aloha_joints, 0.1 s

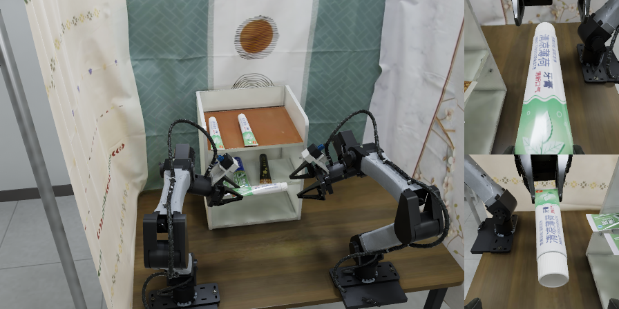R joints 11 52 50 -57 -69 -57, 141 -84 266, 1 95 -31, 100 -1 0, 88. L joints -10 53 52 -61 64 62, 147 92 257, 5 -92 -39, -100 -4 -4, 38. Camera -862 248 1061, 83 -12 -55, -15 -99 -1
[-0.173, 0.916, 0.904, -1.072, 1.114, 1.084, 0.41, 0.188, 0.905, 0.874, -0.996, -1.203, -0.991, 0.94]

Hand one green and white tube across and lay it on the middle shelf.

[-0.177, 0.928, 0.902, -1.101, 1.170, 1.099, 0.00, 0.195, 0.906, 0.889, -1.005, -1.210, -0.987, 0.94]
